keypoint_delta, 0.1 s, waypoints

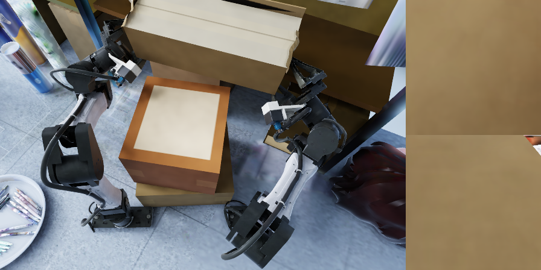R 193 447 421, -58 -30 76, 23 -95 -20, 90. L -157 444 550, 86 -36 37, 34 93 11, 90. Camera 890, 1 87 49, 100 -1 0

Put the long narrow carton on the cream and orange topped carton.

R486496489496502494478509488 L515499482503510481520515475
